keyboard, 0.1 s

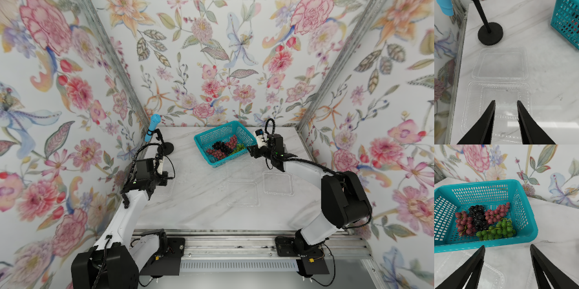R 210 650 528, -35 54 77, 92 3 40, 68. L -287 678 358, -6 78 63, 99 11 -4, 35. Camera 797, 0 77 64, 100 0 0

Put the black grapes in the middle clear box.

R> a10 w6 k1 q2 x8 L> a1 s2 k2 x7
